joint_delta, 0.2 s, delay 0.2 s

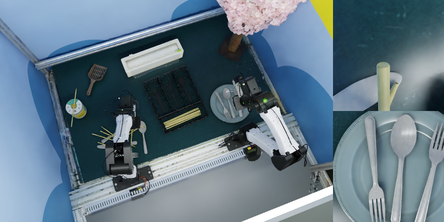R joints 7 47 58 -78 3 7, 164 -293 189, 39 0 -92, 0 -100 0, 22. L joints -16 91 52 -46 1 5, 262 225 32, 8 -4 -100, -37 -93 0, 4. Camera -124 168 1364, 28 -10 -95, -33 -94 0

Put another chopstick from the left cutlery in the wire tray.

R500500500500500500501 L500446658297501499496
